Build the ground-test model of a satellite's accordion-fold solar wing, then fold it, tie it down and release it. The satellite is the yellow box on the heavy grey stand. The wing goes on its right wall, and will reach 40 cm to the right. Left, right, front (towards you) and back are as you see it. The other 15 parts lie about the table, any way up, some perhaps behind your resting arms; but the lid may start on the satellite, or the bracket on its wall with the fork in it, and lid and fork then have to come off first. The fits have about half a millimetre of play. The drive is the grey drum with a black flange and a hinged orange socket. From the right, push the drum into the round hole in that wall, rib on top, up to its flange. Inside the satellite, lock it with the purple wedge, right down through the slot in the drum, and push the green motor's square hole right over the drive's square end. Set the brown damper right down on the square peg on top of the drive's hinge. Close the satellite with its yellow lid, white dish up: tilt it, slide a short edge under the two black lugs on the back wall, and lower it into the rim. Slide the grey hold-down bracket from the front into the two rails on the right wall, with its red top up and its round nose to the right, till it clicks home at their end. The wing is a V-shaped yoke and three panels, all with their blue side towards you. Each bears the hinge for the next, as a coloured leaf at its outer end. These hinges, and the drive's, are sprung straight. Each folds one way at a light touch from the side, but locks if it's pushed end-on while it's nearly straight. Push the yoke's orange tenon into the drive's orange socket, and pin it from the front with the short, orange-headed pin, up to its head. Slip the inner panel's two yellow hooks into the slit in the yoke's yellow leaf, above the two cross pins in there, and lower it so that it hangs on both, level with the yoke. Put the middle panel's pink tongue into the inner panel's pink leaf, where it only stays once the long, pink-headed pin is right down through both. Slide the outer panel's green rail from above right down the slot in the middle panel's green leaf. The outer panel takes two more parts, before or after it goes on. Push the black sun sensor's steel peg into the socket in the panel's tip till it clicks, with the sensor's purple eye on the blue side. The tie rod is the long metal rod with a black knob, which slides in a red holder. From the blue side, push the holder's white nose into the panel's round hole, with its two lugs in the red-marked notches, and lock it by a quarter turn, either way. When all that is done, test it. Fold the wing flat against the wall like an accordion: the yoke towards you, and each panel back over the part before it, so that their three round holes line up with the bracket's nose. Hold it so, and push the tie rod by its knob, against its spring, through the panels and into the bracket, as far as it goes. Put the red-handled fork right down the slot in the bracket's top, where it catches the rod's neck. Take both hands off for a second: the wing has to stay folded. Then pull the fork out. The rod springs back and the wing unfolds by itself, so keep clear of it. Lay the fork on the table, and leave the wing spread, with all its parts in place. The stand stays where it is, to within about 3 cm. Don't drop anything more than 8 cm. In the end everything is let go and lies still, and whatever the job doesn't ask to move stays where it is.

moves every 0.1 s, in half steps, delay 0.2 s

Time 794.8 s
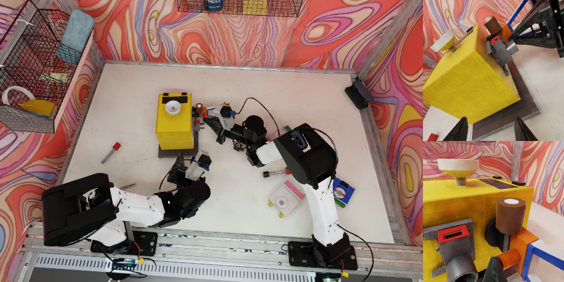C562 R494688374410500543543498590000 L480688339496519598581558492046

R519496523498510501500
R519496523498510501500
R516498518498506501500
R512500513498504501500
R509500508498502501500
R505500504498500501500
R502502499498498501500
R498502494497494500500
R498502494
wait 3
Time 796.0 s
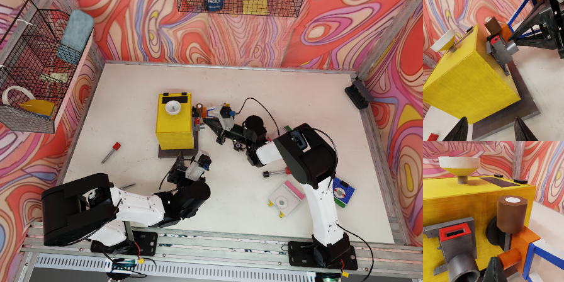C562 R494688374410500543543499590000 L480688339496519598581558492046

hold
hold
R501496502
R501496502
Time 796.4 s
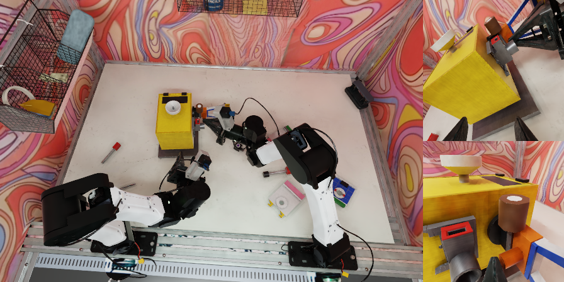C562 R493689374409501542542499591000 L480688339496519598581558492046

R502496503
R502498503
R502498503
R502498503
R504498502
R504498502
R518500501 L530504493498508494540
R533500501 L559506489494516489540
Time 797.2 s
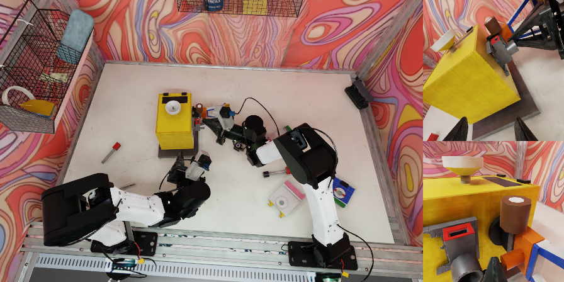C562 R493688373409501541541499591000 L480688339496519598581558492046

R541500495 L585510484491524484527
R544500485 L602512480489528481506
R539492479 L597516476489528481500
R538474474 L596520472487528482500
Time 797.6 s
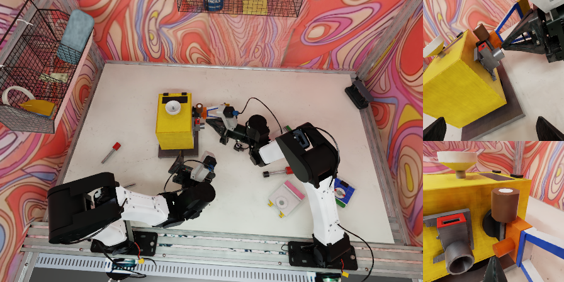C562 R497690374409502542542500591000 L488688338503521598583554486089

R541458475508498504500 L595520467484528482500
R544444475511500504500 L597518466485528479500
R533434481512500506500 L596518462483528480500
R520430483511498504500 L594524456483528483500
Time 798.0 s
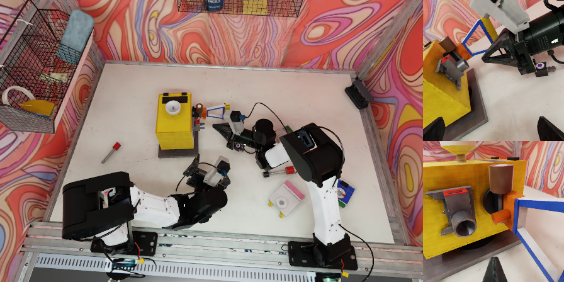C562 R503693371409505542542503591000 L501690334517525595585545473091

R509434486511498504500 L593522454483526483500
R507450490507498502500 L592524450481526484500
R507470490 L588526448479526485500
R508486491 L586528444479526485500
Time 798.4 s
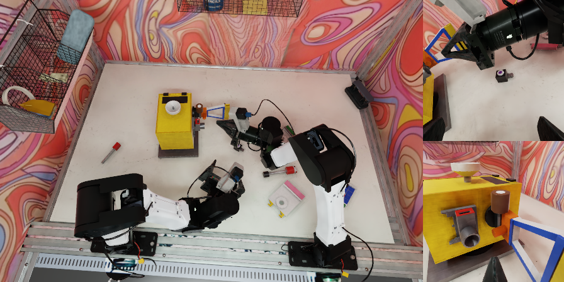C562 R505685370409501541541500591000 L515693328532530590584535459091

R508488491 L583528441478526487500
R510486493 L583530437478526487500
R508484494 L580528436479524488500
R508484494 L578530430477524489500
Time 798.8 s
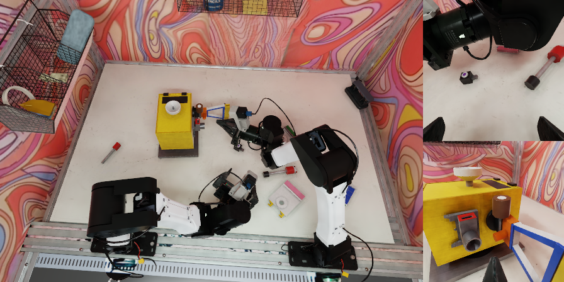C562 R505684370409501541541500591000 L527696320545534583581525446091

R508484494 L574532428476524491500
R507482492 L571530428476524491500
R507482492 L565532433477522492500
R508482494 L557532438481518494500
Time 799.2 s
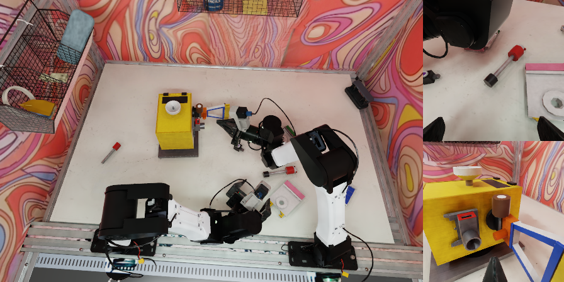C562 R506685370409502541541500591000 L539699311556539573575514435091

R508482494 L547528446482516496500
R508482494 L538524454486514498500
R507482492 L529518466489510498500
R507482492 L528520477492508499500
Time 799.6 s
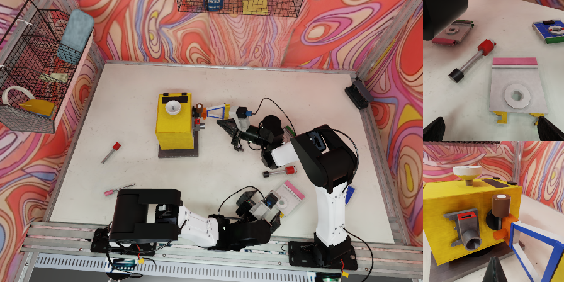C562 R506685370409502541541500591000 L546702303563543565570505429091

R506482495 L525520487493506500500
R506486495 L526520491496506501500
R506488495 L525518494496506501500
R506488495 L524516495496506501500
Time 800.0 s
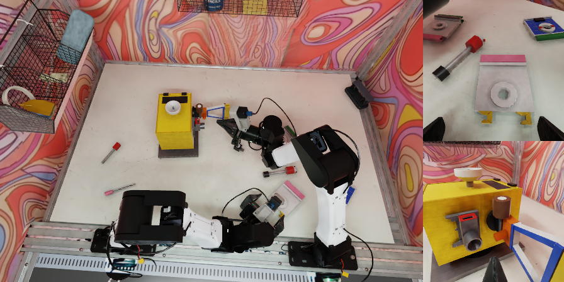C562 R506684369409502541541500591000 L550704301565544562568502427091

R505488496 L525514497496506498500
R505486496 L522512499
R505488496 L517510500
R502490496 L514504499
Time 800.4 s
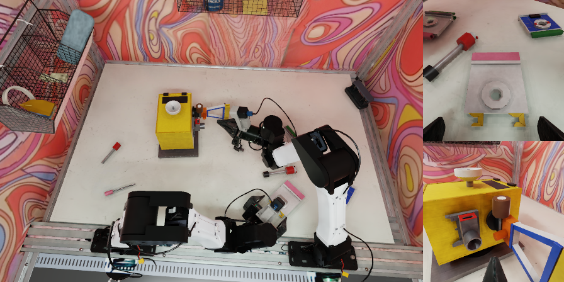C562 R506684369409502541541500591000 L552706300566546560566501425091

R502492496 L513500501
R502494496 L513498501
R502494496 L513498501
R502494496 L513500501
R503492498 L513500501
R503492498 L513500501
R503492498 L511500502
R502494499 L513500501
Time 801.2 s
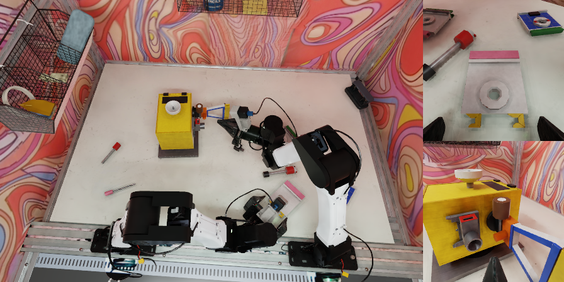C562 R506683369409501541541500591000 L552707300566546559566501425091

R502494499 L510500500
R502496499 L508500501
R502496499 L507500500
R502494499 L507500500
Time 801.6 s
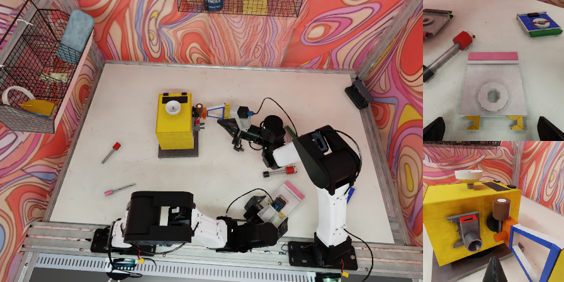C562 R506683369409501541541500591000 L553707300567546559566500425091

R502496499 L506500501
R502496499 L506500501
R502494499 L507500500
R502496499 L506500501
R502494499 L506500501
R502496499 L506500501
R502494499 L506502501
R502494499 L514506509
R502496499 L522512516
R502494499 L528516521
R502494499 L527516520
R502496499 L522512513
R502496499 L519508509
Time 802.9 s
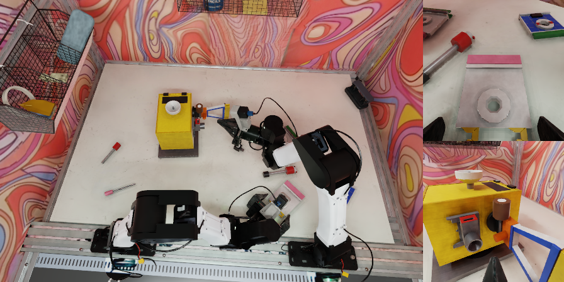C562 R506683369409501541541500591000 L556709302567546559567500425091

R502494499 L518508507
R502494499 L516506508
R502496499 L516508508
R502496499 L514508509
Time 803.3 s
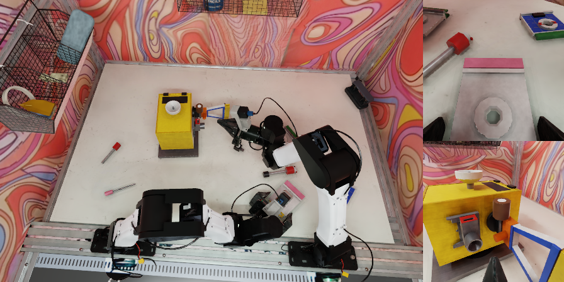C562 R506683369409501541541500591000 L558710304567546559566499425091

R502496499 L515506507
R502494499 L515506507
R502496499 L511504504
R502496499 L507504502
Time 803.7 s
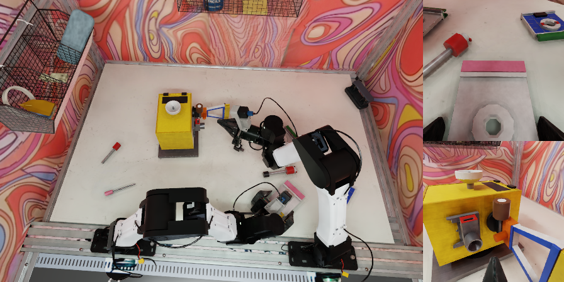C562 R506683369409501541541500591000 L560711306567546559566499425091

R502496499 L506502501
R502496499 L504504499
R502496499 L504504499
R502496499 L503504500
R502496499 L503502500
R502496499 L504502499
R502496499 L503504500
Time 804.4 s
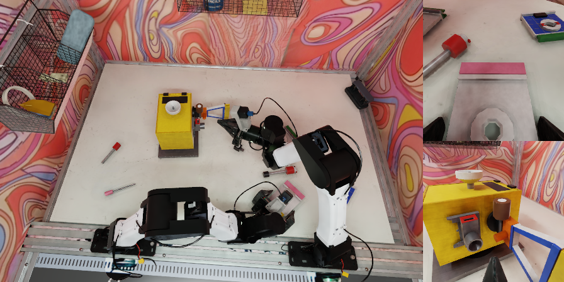C562 R506683369409501541541500591000 L560711306567546559566499425091

L503502500
L503502500
L503502500
L503502500
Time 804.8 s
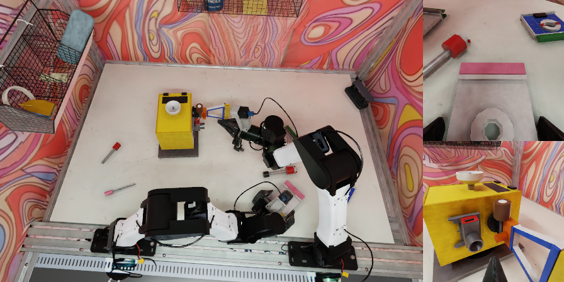C562 R506682369409501541541500591000 L560711306567546559566499425091

L503502500
L503502500
L503502500
hold
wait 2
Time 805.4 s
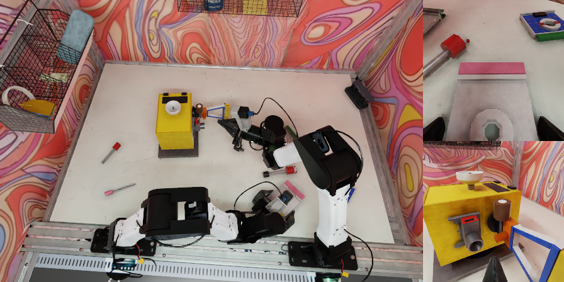C562 R507682369409501541541500591000 L561712306567545558566500425091

L500500500500498500460
L500500500500498500460
L500500500500498500460
L499500498500498500460
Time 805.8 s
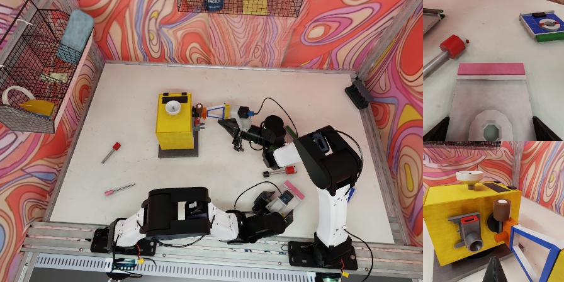C562 R507682369409501541541500591000 L561712306567545558566500424077

L499500498500498500460
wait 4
R524500489
R549500476
R570484491492510499500
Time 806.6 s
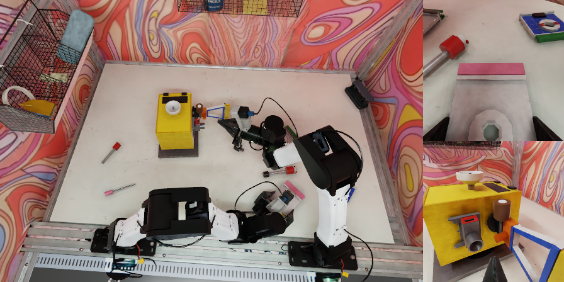C562 R507683369409501541541500591000 L561712306567545558566500425078

R571466512485518496500
R546464518488514497500
R529474526478518494500
R521496535467522492500
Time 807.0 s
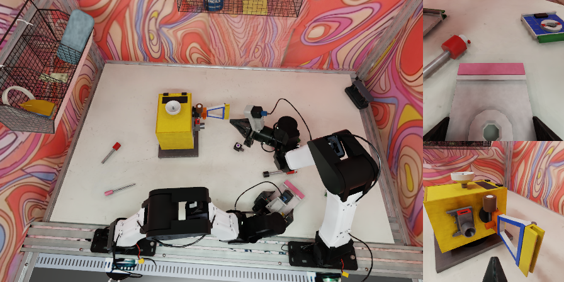C562 R518678368412503547547501588000 L561711306567545559566500425078

R525496541457530489500
R533478545459534488500
R541470539459536488500
R547476530458536486500
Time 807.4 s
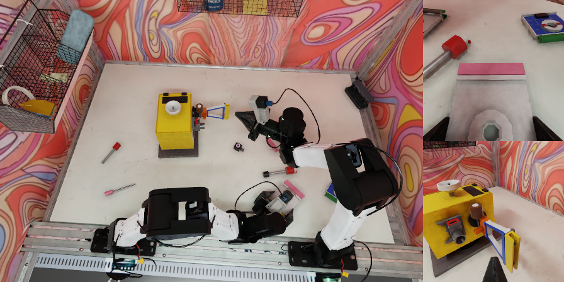C562 R522673371417511554555508583000 L561712306567545559567500425078

R553488515457536485500
R557492503454536484500
R561492488454536482500
R562486479457536482500
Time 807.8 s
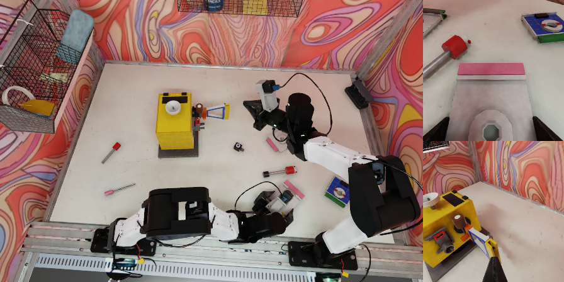C562 R528664374427523565568515571000 L561712306567545559567500425078

R567484466459536481500
R571486455459536481500
R554500465467526485500
R554502458468524484500
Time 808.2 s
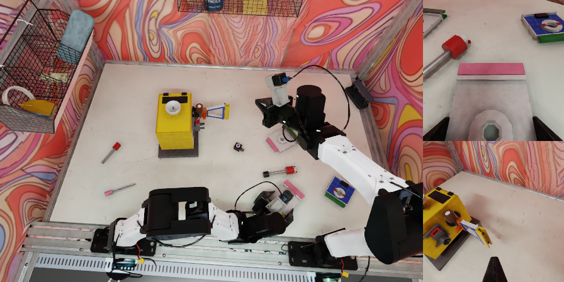C562 R537658370441539571580519556000 L561712306567545559567500425078

R554504452468524484500
R550498453471522484500
R554484445477522485500
R555482440477522485500
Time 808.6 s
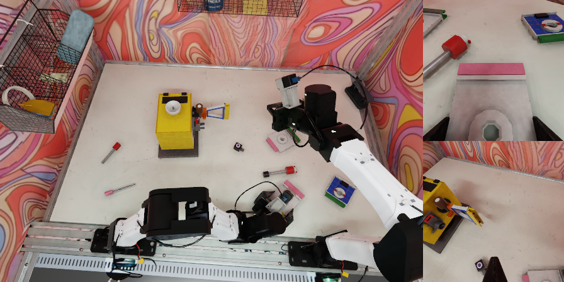C562 R545657363453553570588519544000 L561712306567545559567500425078

R556488434474524485500
R558488430475522483500
R558490427475522483500
R559494422475522483500
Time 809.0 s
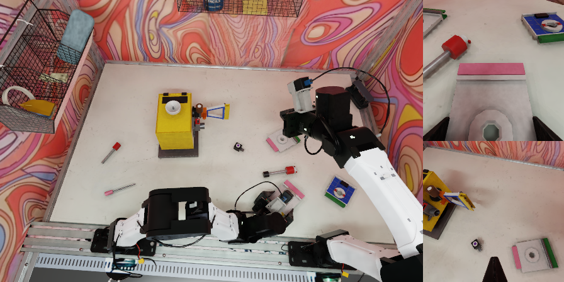C562 R553652354463561570592516534000 L561712306567545559567500425078

R543498444479518488500
R543498441481516487500
R545498437479516485500
R551494425478518484500
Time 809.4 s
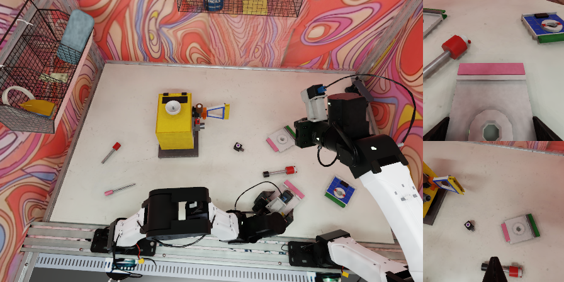C562 R560650343473569567596512526000 L561712306567545559567500425078

R540490443483514487500
R543500441483516487500
R545510440482516486500
R547514436479516485500
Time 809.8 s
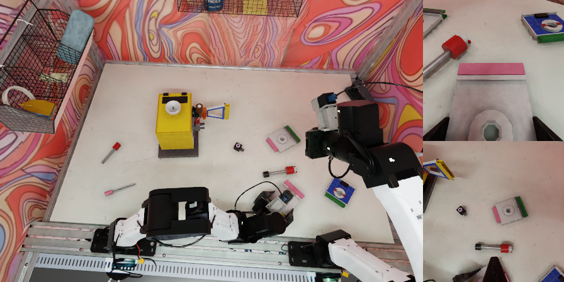C562 R566648334481574564598508519000 L561712306567545559567500425078

R540510443483514487500
R527522470486510491500
R517528493490508493500
R510534507491506494500
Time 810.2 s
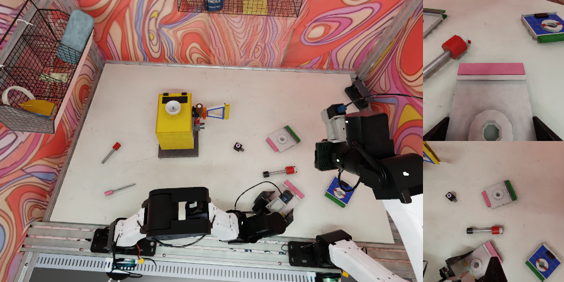C562 R572649325489579560599503514000 L561712306567545559567500425078

R508536511492504496500
R506526515495504496500
R504520519
R501520519
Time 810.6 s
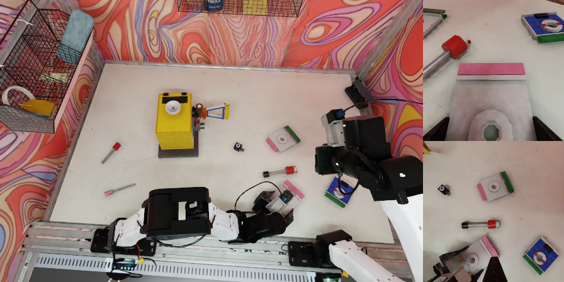C562 R573654324492581558599502511000 L561712306567545559567500425078

R501522519
R501522519
R502514516
R501508514
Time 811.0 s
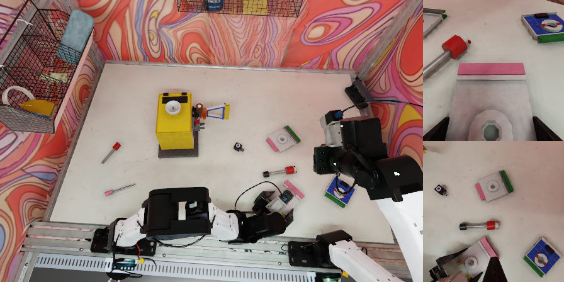C562 R574656325492582557599502511000 L561712306567545559567500425078

R501506512
R500508510
R500508510
R500508510
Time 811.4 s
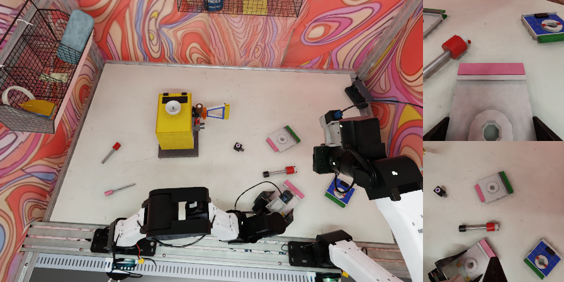C562 R574657326493581558599502510000 L561712306567545559567500425078

R502508509
R502508509
R502508509
R499508508
R499508508
R500506507
R499504506
R501504504
R501504504
R501504504
R501504504
R501504504
R501504504
R501502504
hold
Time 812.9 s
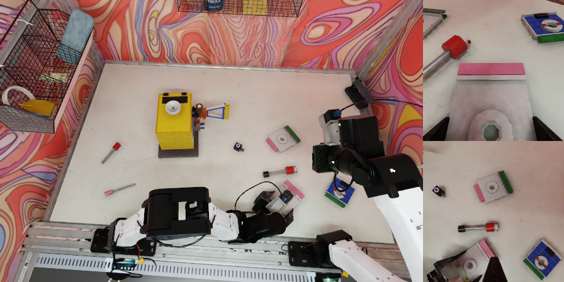C562 R574657326493582557599501510000 L561712306567545559567500425078

hold
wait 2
R497498500500500500540 L500486500
R496498498500498500540 L499472498
R497498500500498500540 L499452508494500499490
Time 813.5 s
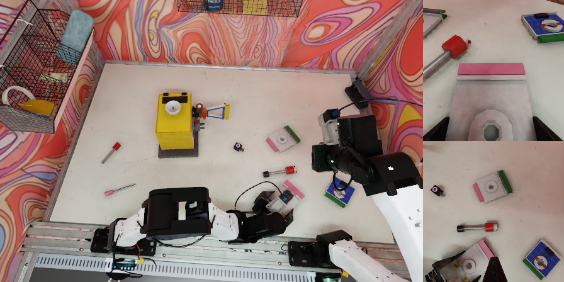C562 R574658327494582557599501510007 L561712306567545559567500425078

R497498500500500500540 L500430517490498493490
R497498500500500500540 L505412531479498481490
R497498500501500502525 L510396547472494469490
R497496500501500502509 L509392556464494462490
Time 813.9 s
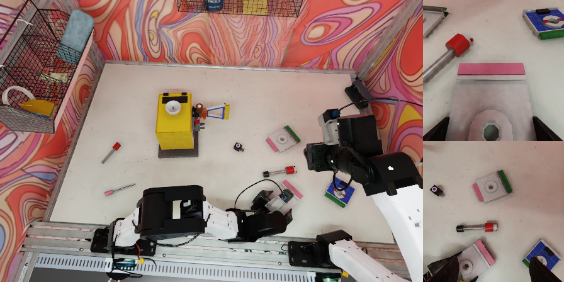C562 R574658327494582557599500510074 L559709307565550558566500425078

R497498500 L510394554459494458490
R497498500 L508396548458496456490
R497498500 L506396545457498455490
R496498498 L499392543457498455490
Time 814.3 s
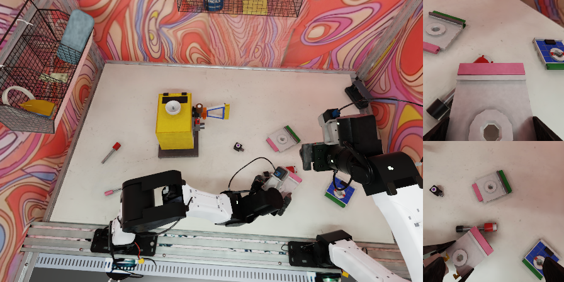C562 R574658327494582557599500510090 L557699316567551554570481431078

R496498498 L496386542458498454490
R496498498 L491382539458498454490
R496498498 L490382537460498452490
R496498498 L498402521472502461490
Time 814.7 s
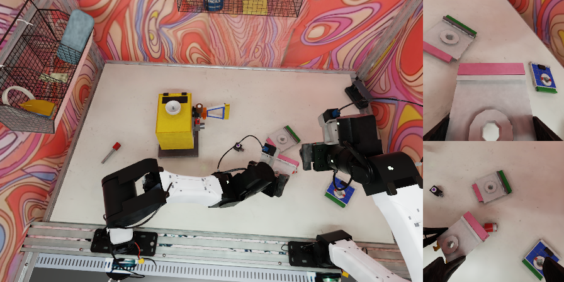C562 R574658327494582557599500510090 L554689325572552546569456442078

L494402519472502461490
L488396521470502460490
L491402519477502465490
L482390523477500462490
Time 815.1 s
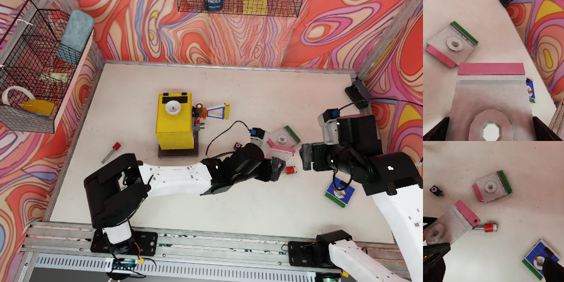C562 R574658327494582557599500510090 L550681330577550540564438454078

L479386518473502460490
L485398513478504464490
L476390518477502462490
L472388513476504461490
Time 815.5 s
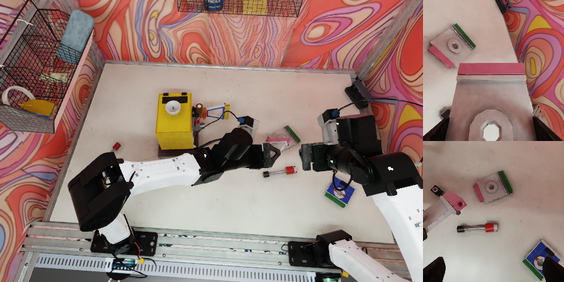C562 R574658327494582557599500511090 L544672334581547536558426467078

L476396508479506465490
R493494510505494504500 L469388508480504463490
R484486522510488507500 L464386502477506462490
R482486523512486509500 L470394500479506465490
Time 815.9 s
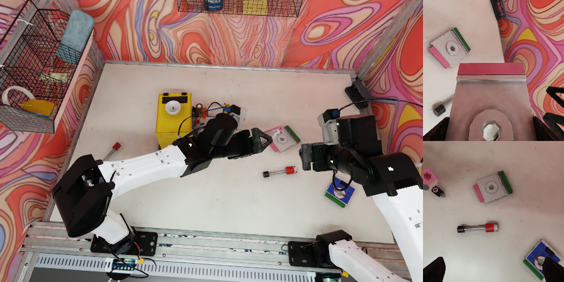C562 R574657327494582557599501510090 L538664338585543532550416480078

R474478532518480511500 L460390497479506465490
R468474538522476513500 L458388491478508464490
R468474538521476512500 L460394490481508467490
R465466541527472513500 L453390487479510465490
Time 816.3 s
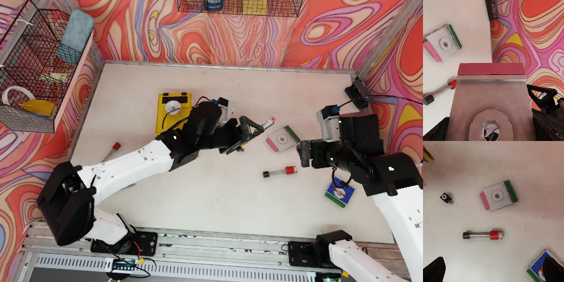C562 R571655330487578562599504515090 L531655339588538528541409494078

R462460543531468512500 L451392481478512467490
R469466535527472510500 L461404481483512470490
R466458535532468509500 L463404477486512471490
R464450539536466508500 L464404472489512471490
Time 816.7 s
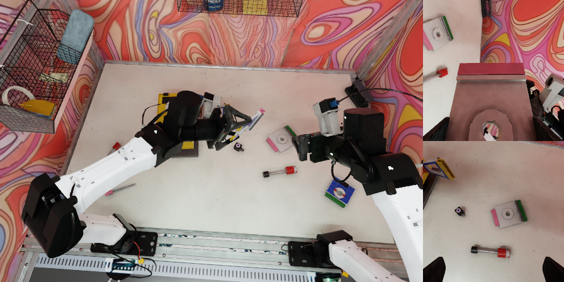C562 R567651335476569568596508527090 L523646340592532523531405508078

R462446546542464509500 L463408473488512474490
R458444551546462508500 L463410473491510474490
R457448556548462507500 L478426477497510480490
R458452561549462506500 L490440480503510483490
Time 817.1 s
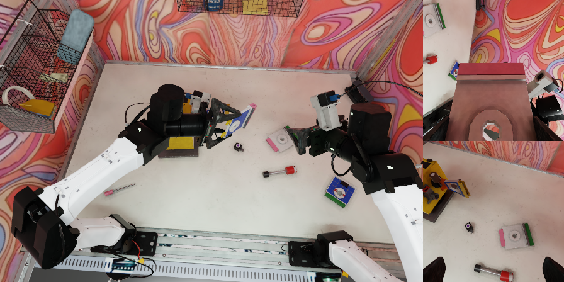C562 R562645340463556574591507540090 L516639338594527519523405519078

R460452557552462506500 L499450486508508487490
R462450553554462505500 L500452490511508487490
R465448543555462504500 L500452493512506486490
R467446537558462502500 L500452493513506488490
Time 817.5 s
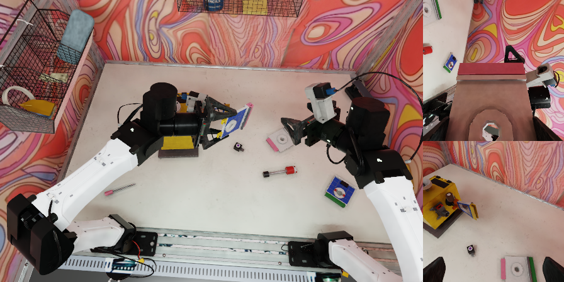C562 R557640349449540576584501555090 L514637336595525517520405524078

R469452525557464500500 L498452494513506488490
R471454519558464497500 L499452496513506488490
R474458509558464494500 L499452496513504488490
R480462503558466494500 L499452496513504488490
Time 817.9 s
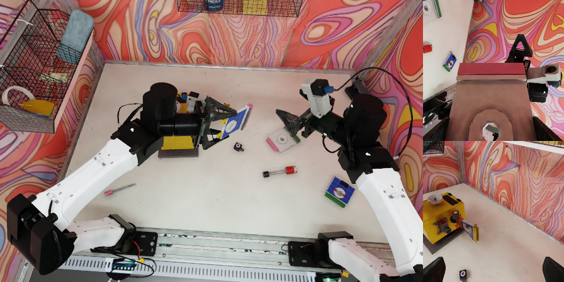C562 R552636354437521574574489566090 L514636336596525516520405524078

R481468494557468493500 L499452496513504488490
R482472489557468490500 L499452496513504488490
R484478482556468488500 L499452496514504489490
R488484477558470487500 L499452496516504488490
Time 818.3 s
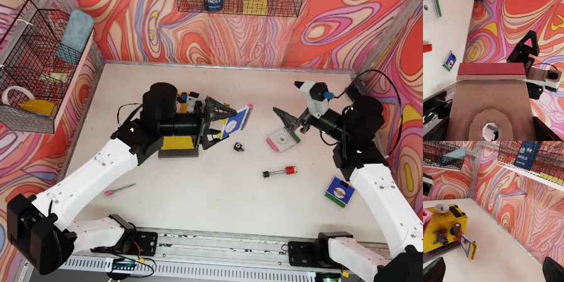C562 R549632355426505567563472572090 L514636336596525516520405525078

R490492470557470486500 L499452496516504488490
R491498467555472484500 L499452496516504488490
R487498465556474481500 L499452496516504488490
R484502465556474481500 L499452496516504488490
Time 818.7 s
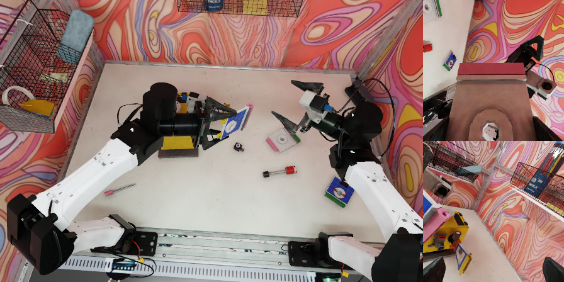C562 R546630352417493555551452571090 L514637336596525516520405525078

R478504467554476482500 L499452496516504488490
R472508469554476482500 L499452496516504488490
R467508469554478482500 L499452496516504488490
R465510469554478482500 L500458497514504489490
